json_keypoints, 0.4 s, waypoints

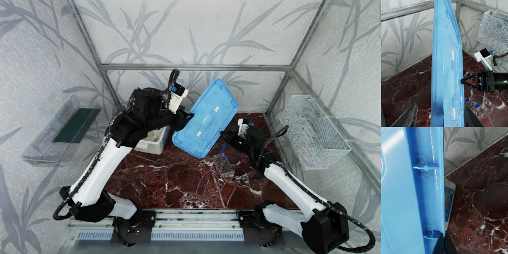R 332 -126 269, 75 58 -30, 12 -57 -81, 2. L 279 49 466, 64 -66 -40, -70 -71 4, 50. Camera -144 33 884, 64 0 -77, 0 -100 0
{"right": {"points": [241.3, -196.3, 304.5, 330.5, -119.9, 277.7, 333.1, -132.5, 259.6]}, "left": {"points": [202.4, 128.2, 513.1, 255.0, 24.7, 466.8, 304.0, 74.3, 464.3]}}

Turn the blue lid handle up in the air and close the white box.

{"right": {"points": [242.9, -195.0, 305.2, 332.5, -119.0, 279.0, 335.1, -130.3, 262.7]}, "left": {"points": [213.2, 114.9, 500.5, 268.3, 11.5, 456.9, 316.5, 62.1, 453.7]}}
